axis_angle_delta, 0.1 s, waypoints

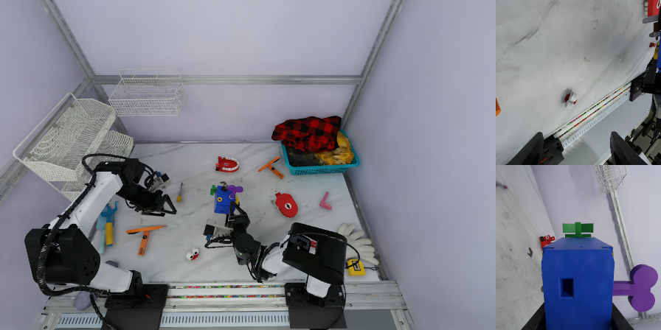R 255 -16 171, 96 29 -2, 11 -30 95, 47. L 234 208 180, -11 -56 -82, -14 -81 57, 61. Camera -105 -70 883, 62 -1 -79, -1 -100 1

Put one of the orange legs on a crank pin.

right position: 0.0 0.0 -0.1; rotation: -0.98 -0.15 -0.08 0.4; gripper: 0.0
left position: -2.5 5.3 -3.1; rotation: 0.91 -0.41 -0.09 18.3; gripper: 6.2
